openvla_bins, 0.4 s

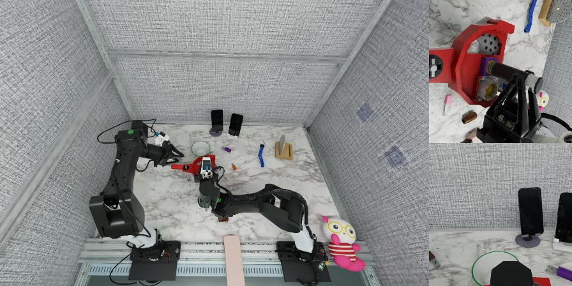R -40 84 804, -5 -80 60, 100 0 8, 22. L -152 64 752, 73 25 64, 64 -60 -49, 33. Camera 882, 2 -62 -79

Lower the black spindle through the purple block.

128 130 130 128 128 128 0 128 128 128 128 128 128 83
